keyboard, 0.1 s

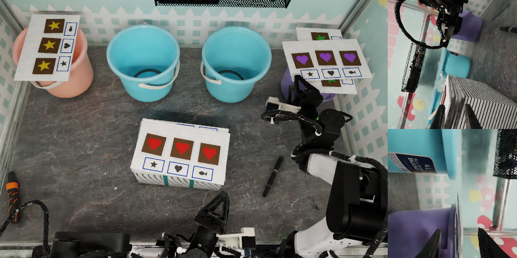R 332 688 467, -17 1 99, 0 -100 1, 44. L 109 729 138, 45 0 90, 24 96 -12, 19. Camera 873, 4 91 42, 100 -5 0

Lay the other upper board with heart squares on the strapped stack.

R> w2 L> k4 l8
